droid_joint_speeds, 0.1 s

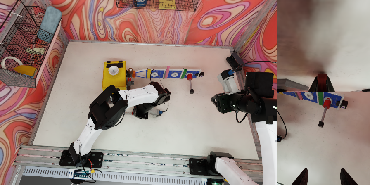R joints -2 57 71 -71 -12 -18, 234 -276 251, 54 18 -82, 33 -94 0, 46. L joints -52 128 95 -79 -17 34, 244 69 16, 0 45 -89, -100 -1 -1, 12. Camera -87 24 853, 48 3 -88, 6 -100 0

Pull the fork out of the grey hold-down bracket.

[0.00, 0.00, 0.00, 0.00, 0.00, 0.00, 0.49, -0.01, 0.01, 0.01, 0.00, 0.00, 0.00, 0.73]
